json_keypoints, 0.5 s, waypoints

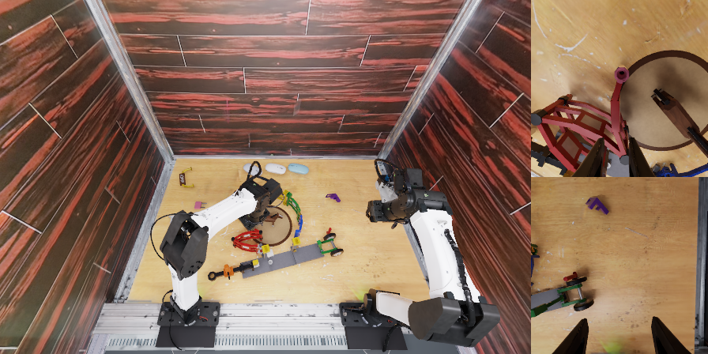R 265 -330 234, 38 0 -92, 0 -100 0, 60. L 287 103 121, 15 14 -98, 67 -74 0, 21. Camera -114 51 911, 62 0 -78, 0 -100 0
{"right": {"points": [219.2, -329.6, 345.2, 264.8, -289.8, 234.1, 265.0, -369.7, 234.3]}, "left": {"points": [269.4, 86.5, 238.1, 301.0, 88.0, 120.6, 273.7, 118.0, 120.6]}}

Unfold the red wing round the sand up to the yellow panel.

{"right": {"points": [219.3, -329.6, 345.2, 264.7, -289.6, 234.1, 264.9, -369.8, 234.3]}, "left": {"points": [270.4, 88.4, 234.2, 305.3, 93.9, 117.8, 278.0, 122.8, 117.8]}}
